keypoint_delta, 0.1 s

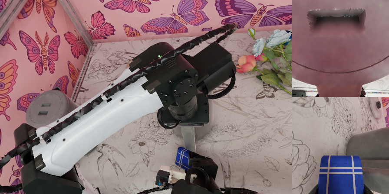R -21 629 171, -28 60 75, 29 -69 66, 51. L -13 485 238, 3 98 19, 99 -1 -11, 34. Camera 700, -20 82 54, 97 23 0

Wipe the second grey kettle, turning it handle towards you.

R513527513523487515501548464 L499501499463502496531501488
